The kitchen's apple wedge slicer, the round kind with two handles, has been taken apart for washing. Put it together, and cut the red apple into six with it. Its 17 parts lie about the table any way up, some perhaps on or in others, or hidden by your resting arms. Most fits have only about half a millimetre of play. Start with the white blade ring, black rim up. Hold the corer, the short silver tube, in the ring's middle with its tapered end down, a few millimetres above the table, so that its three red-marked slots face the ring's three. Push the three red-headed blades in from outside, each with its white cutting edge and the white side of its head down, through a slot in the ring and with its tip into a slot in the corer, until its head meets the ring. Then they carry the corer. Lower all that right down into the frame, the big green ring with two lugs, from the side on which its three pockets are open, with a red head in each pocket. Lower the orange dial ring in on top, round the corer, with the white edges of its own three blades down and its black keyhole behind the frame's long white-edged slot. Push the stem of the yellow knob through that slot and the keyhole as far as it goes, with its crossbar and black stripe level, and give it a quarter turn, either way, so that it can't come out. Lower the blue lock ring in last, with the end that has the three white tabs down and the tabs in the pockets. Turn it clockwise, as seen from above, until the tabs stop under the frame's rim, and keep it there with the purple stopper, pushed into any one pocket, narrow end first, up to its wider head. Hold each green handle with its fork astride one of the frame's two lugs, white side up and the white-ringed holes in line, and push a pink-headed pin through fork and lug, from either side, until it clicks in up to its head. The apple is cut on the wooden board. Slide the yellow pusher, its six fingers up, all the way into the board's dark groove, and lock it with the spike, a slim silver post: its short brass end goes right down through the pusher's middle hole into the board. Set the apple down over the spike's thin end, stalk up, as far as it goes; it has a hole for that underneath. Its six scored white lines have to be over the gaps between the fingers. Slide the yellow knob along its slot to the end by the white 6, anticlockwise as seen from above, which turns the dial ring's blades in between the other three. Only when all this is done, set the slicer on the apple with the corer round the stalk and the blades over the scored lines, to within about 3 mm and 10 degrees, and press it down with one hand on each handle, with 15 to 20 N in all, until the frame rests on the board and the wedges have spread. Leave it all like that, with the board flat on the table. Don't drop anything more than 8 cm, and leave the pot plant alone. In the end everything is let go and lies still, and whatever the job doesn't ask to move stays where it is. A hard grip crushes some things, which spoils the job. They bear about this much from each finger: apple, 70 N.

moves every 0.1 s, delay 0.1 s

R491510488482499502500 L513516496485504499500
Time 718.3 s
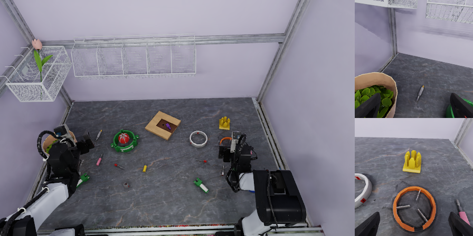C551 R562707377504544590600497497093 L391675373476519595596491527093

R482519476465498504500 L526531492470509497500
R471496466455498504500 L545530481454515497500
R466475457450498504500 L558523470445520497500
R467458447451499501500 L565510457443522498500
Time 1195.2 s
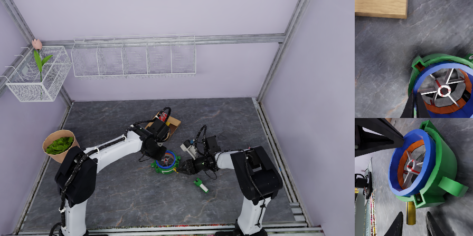C551 R498715349413550499541573554031 L475710365511596525588503453005

L502500502
L502499502
L502499502
L502499502
L502500502
L502499502
L502499502
L502500502
L502499502
L502499502
L501500502
L501500502
L501500502
hold
R509495495498499499500
R518491490496497498500
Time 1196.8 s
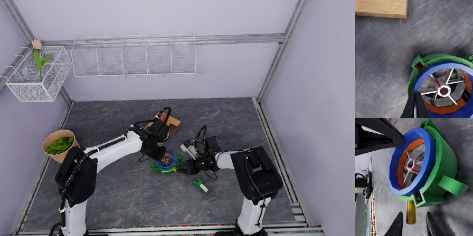C551 R498715348413550498541574553031 L475710364510596525588503453005

R525484491494499498500
R526478494493501498500
R538487504486511489500
R551499513479520480500
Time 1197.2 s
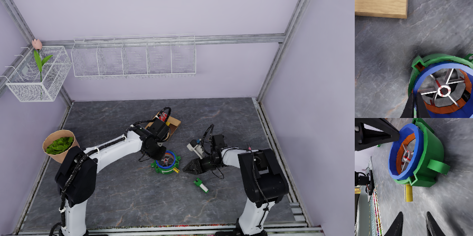C551 R507712348415553498545575548031 L475710364510596525588503453005

R566507518472527472500
R576511519467532468500
R580510513465534467500
R582512507463534468500
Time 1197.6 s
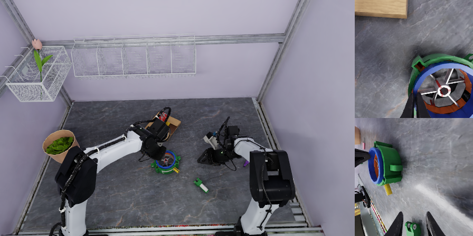C551 R526710357429570508571569518031 L475710364510596525588503453005

R583513498461534469500
R584511493460534470500
R584506488461533471500
R583502484462532472500
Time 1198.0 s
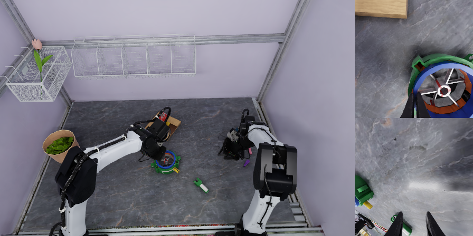C551 R549711363451587506584549477031 L475710364510596525588503453005

R577499483465529475500
R571497482468527477500
R555499486475520483500
R541500491482514488500
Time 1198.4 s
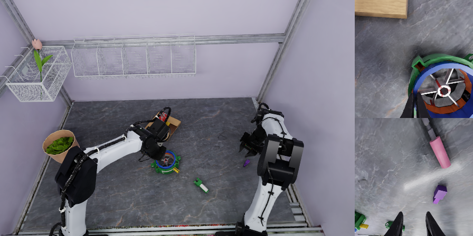C551 R576710365474596492578516439031 L475710365510596525588503453005

R522502491487508492500
R510502490490504495500
R504503489491502497500
R503503491492502498500
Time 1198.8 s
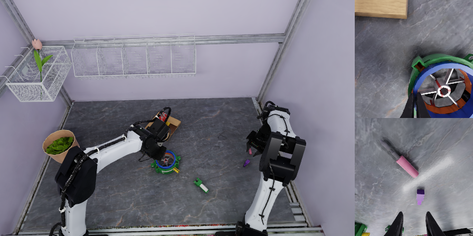C551 R583709365479597487573507432031 L475710365511596525588503453005

R503503493493502498500
R503503494494501497500
R502503494495501498500
R501501496496500499500
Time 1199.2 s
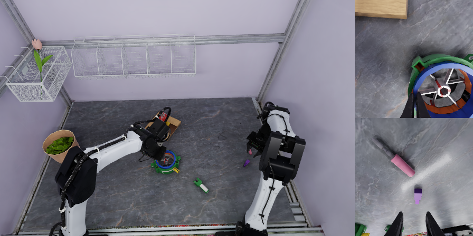C551 R583710364480597484572503431031 L475710365511596525588503453005

R500500498
hold
hold
hold
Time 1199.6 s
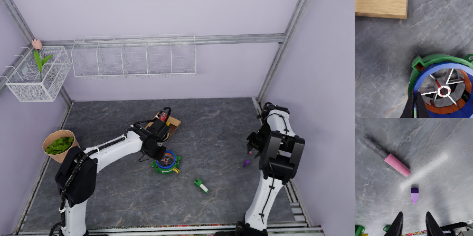C551 R584710363481596481572501430031 L475710365511596525588503453005

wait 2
R499512503503501499500
R498524505505501498500
R497529502504501499500
R496525501504501499500
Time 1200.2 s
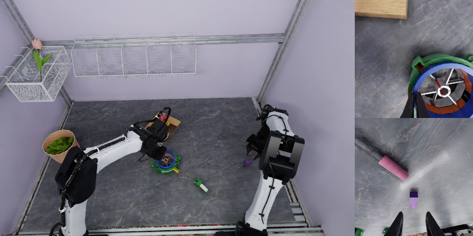C551 R584713362481596480571500430031 L475710365511596525588503454005

R496518502504500499500
R495516500502500500500
R495510501
R497505503
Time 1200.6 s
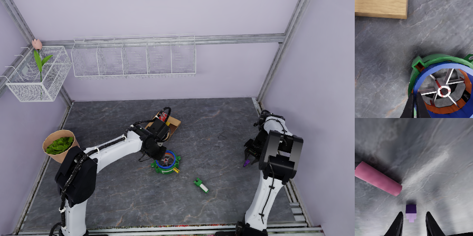C551 R583720360480596480571499429031 L475710365511596525589502454005

R497504503
R497503502
R497503502
R497503502
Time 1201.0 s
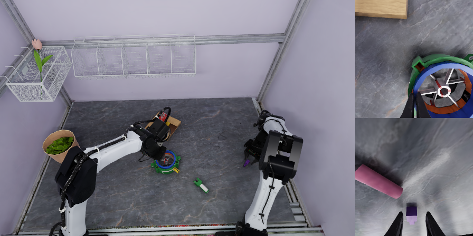C551 R583720360481596480571500429031 L475710365511596525589502454005

R497502502
R498500502
hold
hold
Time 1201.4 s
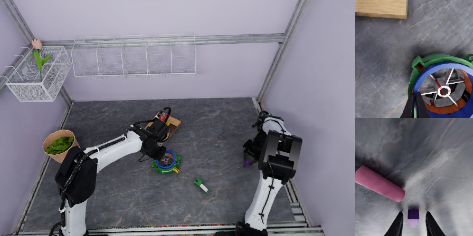C551 R582721361481596481571500430031 L475710365511596525589502454005

hold
R500499501501500500469
R500499501501500500469
R501499500501500499487
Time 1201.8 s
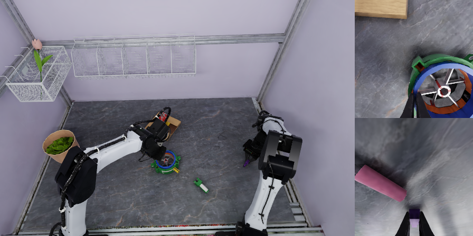C551 R582721361481596481571500430013 L475710365511596525589502454005

R501499500500500499488
R501499500500500499488
hold
hold
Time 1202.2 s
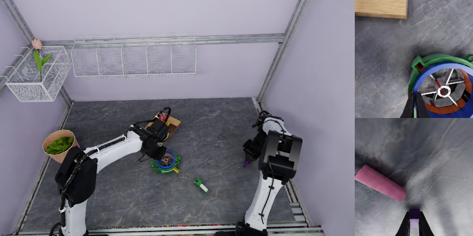C551 R582721361481596481571501429013 L475710365511596525589502454005

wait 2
R499488500501499500490
R498476500
R477473521520487505490
R457472542538475510490
R434474549552463513490
R421477552558456515490
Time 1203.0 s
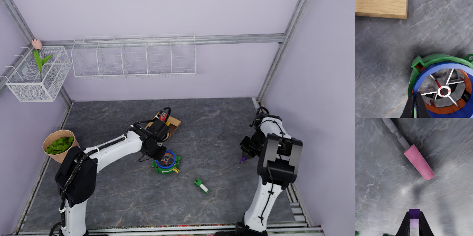C551 R574715365479598496579515441013 L475710365511596525589502454005

R416477544559453515490
R416472539560453514490
R416464530561453513490
R416457523562452513490
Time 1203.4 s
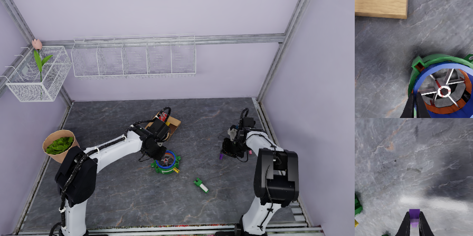C551 R548713369458587527589545494013 L475710365511596525589502454005

R417451515563452513490
R418448507563452514490
R421446495563453514490
R423444486564453514490
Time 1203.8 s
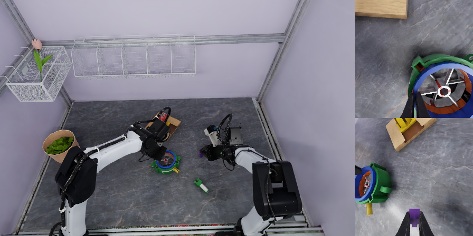C551 R522706368432562539571543556013 L475710365511596525589502454005

R431448478560457514490
R438451473557460515490
R458474478540471511490
R474499484523481507490
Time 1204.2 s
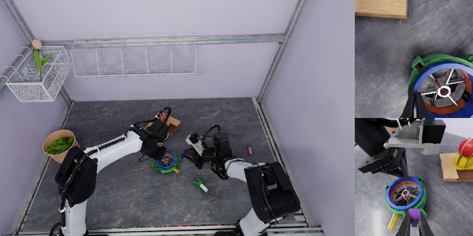C551 R501697359411535530536513592013 L475710365511596525589502454005

R488507493512490504490
R494504497508494503490
R497495500508496503490
R497493501507496503490
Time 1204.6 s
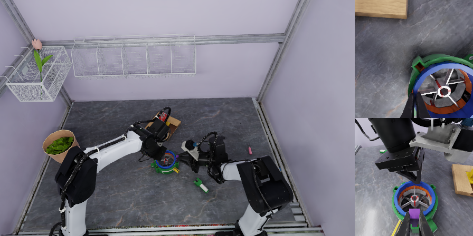C551 R497699356408529524527505596013 L475710365511596525589502454005

R498496500505496502490
R498497500504497502490
R499498500503498502490
R499498501
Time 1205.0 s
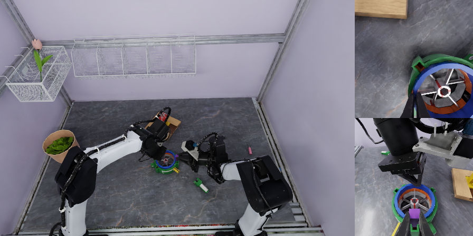C551 R497698356407527523524502597013 L475710365511596525589502454005

hold
hold
hold
hold
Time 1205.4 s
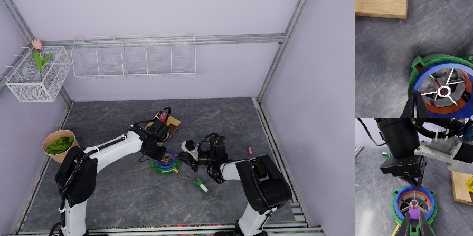C551 R496698356406525523523500597013 L475710365511596525589502454005

R501502500
hold
R502505501499501499490
R503508501500502498490
R503509501
R502509501
R501509502
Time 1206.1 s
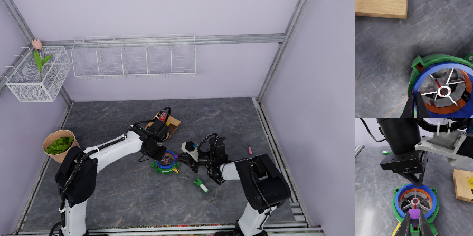C551 R497700356406526522523501597013 L475710365511596525589502454005

R501510502500501499490
R501507502
R501503503
R501500502
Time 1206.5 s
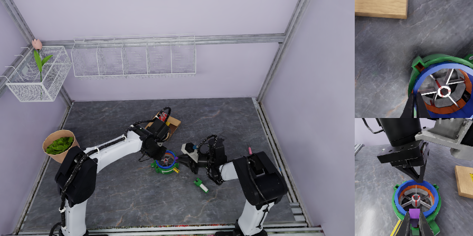C551 R497702356406527522523503597013 L475710365511596525589502454005

R501499502
R501499502
R501500502
R501500502
R501500502
R501500502
hold
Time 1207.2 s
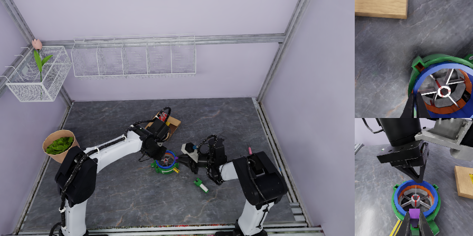C551 R497702356406527522523502597013 L475710365511596525589502454005

hold
hold
hold
hold
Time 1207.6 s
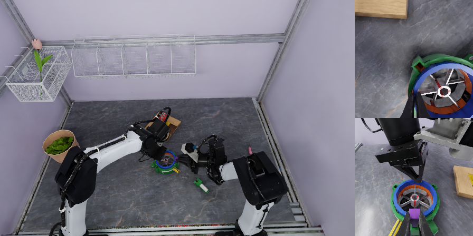C551 R497702356406527523524501597013 L475710365511596525589502454005

hold
R500501501
R500503501
R500506501
R500508501
R500510500
R500509500
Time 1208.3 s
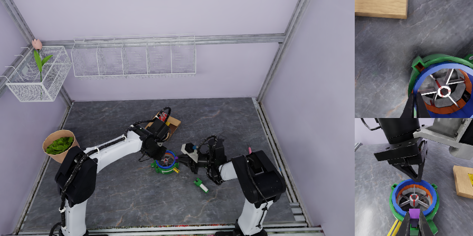C551 R497703356406527523524501597013 L475710365511596525589502454005

R500509500
R500509500
R501509500
R501509500
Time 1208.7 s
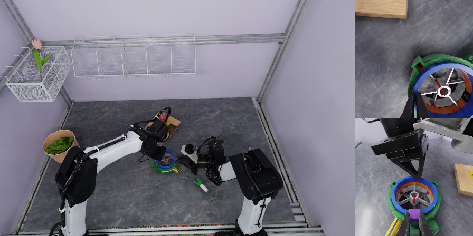C551 R497706356406527523524501597013 L475710365511596525589502454005

R500509500
R500507500
R500505500
R501503500
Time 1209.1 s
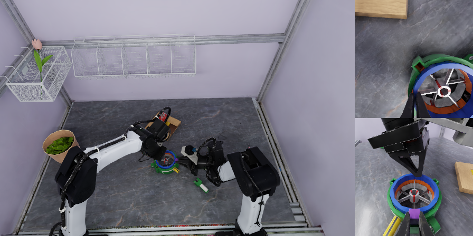C551 R497708356406527523524501597013 L475710365511596525589502454005

R501503500
R501503500
R500503500
R500502500
R501502500
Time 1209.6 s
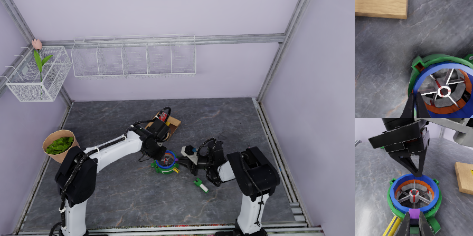C551 R497708356406527523524500597013 L475710365511596525589502454005

R501502500
R501502500
R501502500
R501502500
R501502500
R500502500
R500502500
R500502500
R501502500
R500502500
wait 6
R500500500
hold
hold
hold
R500500500500500500514
R500500500500500500514
R500499500500500500512
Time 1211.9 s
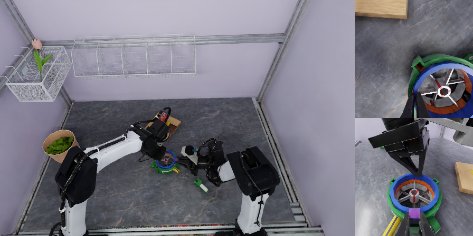C551 R497709356407528523524501597019 L475710365511596525589502454005

R498494500503499501500
R498492500504498502500
R498491501504498502500
R498491501504498502500
R498491500504498502500
R498492500504498502500
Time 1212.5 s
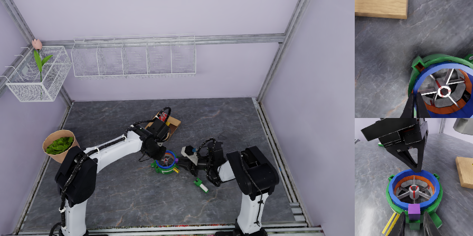C551 R497710356407529523525503597025 L475710365511596525589502454005

R498493500503499502500
R499495500
R499497500
hold
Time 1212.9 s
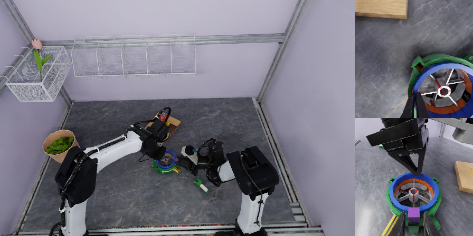C551 R497708357406527523524500597025 L475710365511596525589502454005

hold
hold
hold
R509498493499498499500
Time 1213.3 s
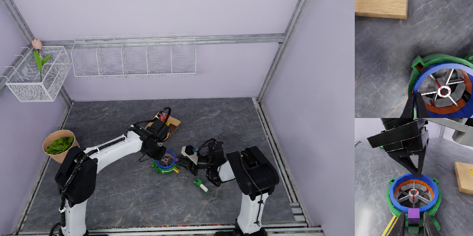C551 R497708357406526523524500597025 L475710365511596525589503454005

R518496487498497499500
R529494487495500498500
R535496487492502498500
R548497498489514494500
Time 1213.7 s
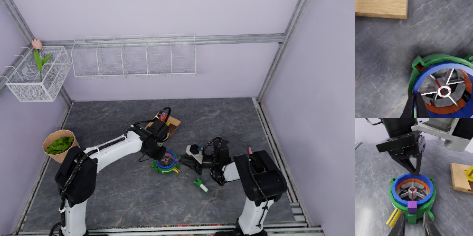C551 R503704356407526524525500597025 L475710365511596526589503454005

R560498507486526491500
R572500514486535489500 L502499501500514500496
R580505517486540489500 L504498503500529500495
R586514516484542490500 L505498504500538500496
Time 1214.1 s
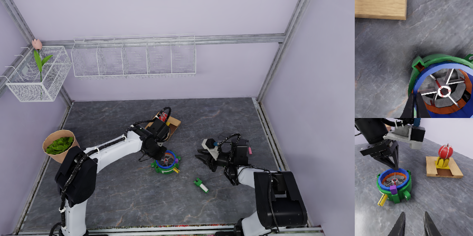C551 R522697361417532547550501587025 L475710365512596526586503449005

R588519513484543491500 L504498504499541500495
R588523508485543492500 L504498505499541500496
R588525504486543493500 L504498504499541500495
R589529500487543494500 L504498502499541500496
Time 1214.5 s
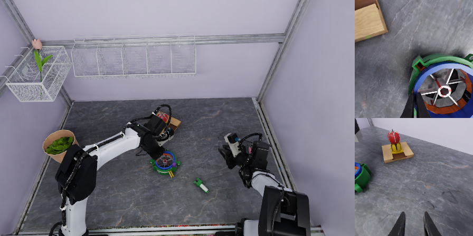C551 R550697366448542574582502557025 L476710367519596520563503423005

R589529498488542495500 L504499500498540500496
R583531495491539495500 L504499499498540500496
R577533495493536495500 L503499498498540500496
R556536492492527497500 L503498496498540499496
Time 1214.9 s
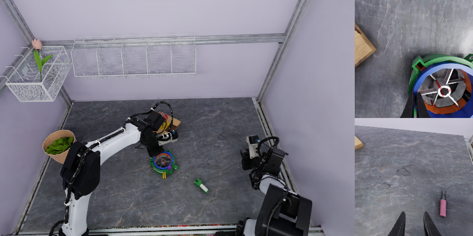C551 R576704366483551584598502519025 L478710369525596512532503405005

R540532491493519499500 L502498495498540500496
R524520494496512499500 L501498493498540500496
R514512496497507498500 L500498492498540500496
R507507498498504498500 L499498490497540500496
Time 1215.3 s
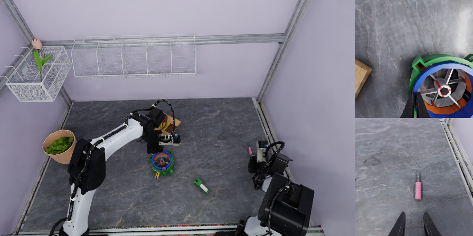C551 R587712364498557582600502501025 L480710370528596503497504400005

R506506498498503499500 L499498489497540500496
R505506498498503499500 L499498488497540500496
R504507498498502499500 L498498487497539500496
R504507498498502499500 L500499490498532500496
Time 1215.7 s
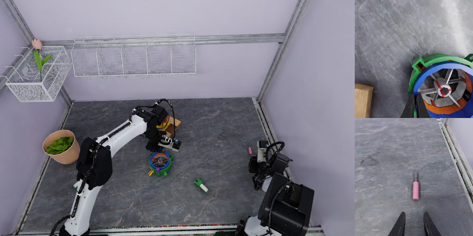C551 R588712364500557582600501499025 L482710369526596493462504408005

R502506498 L502499494499525499496
R501503498 L502500495499516499496
L501499496499510499496
L501499496499507499496
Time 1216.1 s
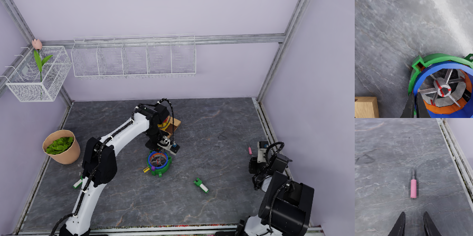C551 R589714364501558582600501498025 L482710369524596488444503417005

L501500497498505499496
L501499497498504499496
L501499497498503499496
L501499497
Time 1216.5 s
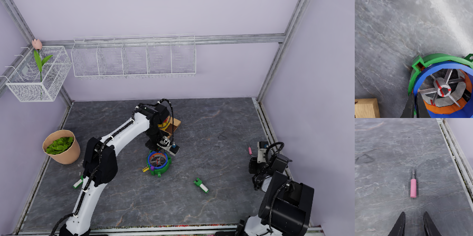C551 R589714364502558581600501498025 L482710368524596487441503419005

L501499498
L501499498
L501499498
L501499498
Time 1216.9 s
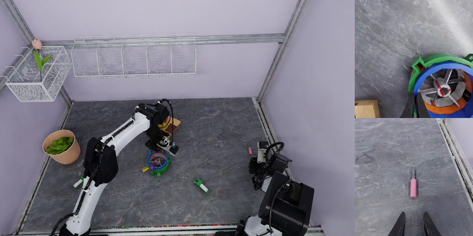C551 R589714364502558581600501498025 L482710368523596486439503421005

L501499498
L501499498
L501500498
L501499498
L501499498
L501499498
L501500498
L501500499
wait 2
L501500499500500500514
L501500499500500500515
L500500500500500500512
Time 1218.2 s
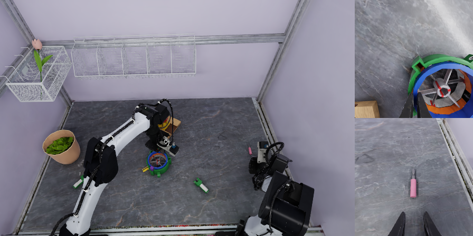C551 R589714364502558581600501498025 L482710368524596485439503421013

L499500502
L499500503
L499500503
L499500503
L499500503
L500500503
L500500503
L499500503
L499500503
L500500502
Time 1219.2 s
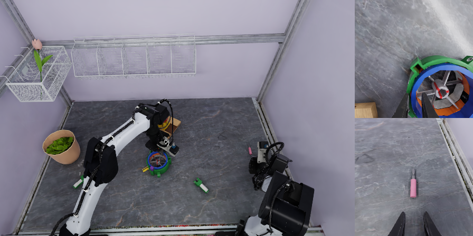C551 R589714364502558581600501498025 L482710367524596484439502421019

hold
hold
hold
hold
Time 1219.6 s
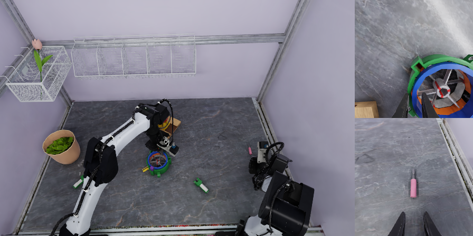C551 R589714364502558581600501498025 L482710368524596485439503421019

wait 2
R501502510501501500500 L499490501
R502504519502501499500 L498481501
R501508524 L486477505500493498500
R502508527502501499500 L474479507500487496500
R504503526503501499500 L451484507499477494505
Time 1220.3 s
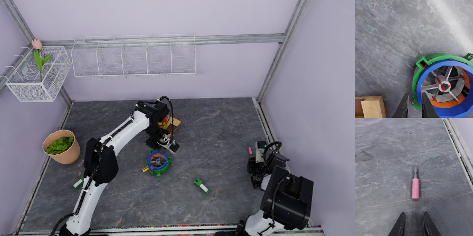C551 R588718366500560580600502499025 L481707369524596486441503419019

R506500524503502498500 L438477513503469489505
R505501521503502498500 L429475509504466487506
R503504519502501499500 L429477507505466487500
R503503515 L434482500505467487506
